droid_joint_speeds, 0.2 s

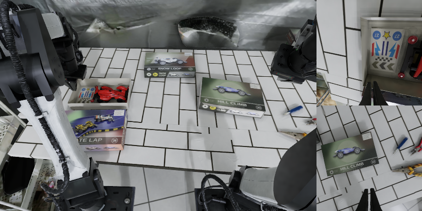R joints -26 71 74 -65 -3 0, 265 -307 221, 45 -15 -88, -41 -91 -6, 4. L joints 18 114 91 -63 -10 15, 362 342 78, 1 19 -98, 6 -98 -19, 4. Camera -107 3 549, 63 3 -77, 3 -100 -2

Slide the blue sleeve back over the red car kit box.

[0.44, -0.25, -0.32, 0.04, 0.00, 0.19, 0.96, 0.22, -0.30, -0.38, 0.17, 0.27, 0.25, 0.96]
